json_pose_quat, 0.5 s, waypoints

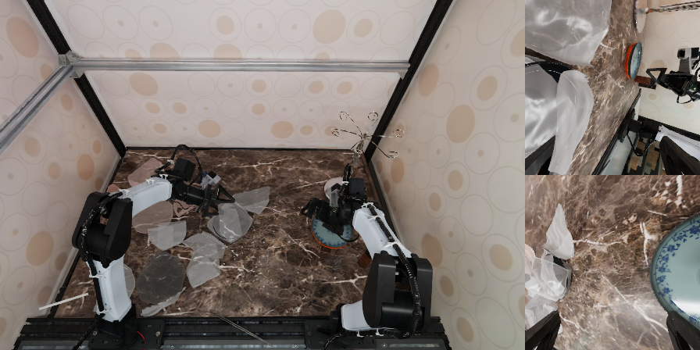R 326 -255 117, 39 45 -80, -18 -82 -55, 94. L 369 47 118, -5 -88 -47, -4 -47 88, 94. Camera -114 -64 893, 63 -2 -78, 0 -100 2
{"right": {"position": [0.326, -0.255, 0.117], "rotation": [0.267, -0.939, 0.144, -0.165], "gripper": 0.094}, "left": {"position": [0.369, 0.047, 0.118], "rotation": [0.514, 0.857, -0.032, -0.011], "gripper": 0.094}}

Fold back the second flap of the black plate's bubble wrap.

{"right": {"rotation": [0.267, -0.939, 0.145, -0.164], "gripper": 0.095}, "left": {"position": [0.358, 0.027, 0.155], "rotation": [0.512, 0.859, -0.009, -0.008], "gripper": 0.095}}
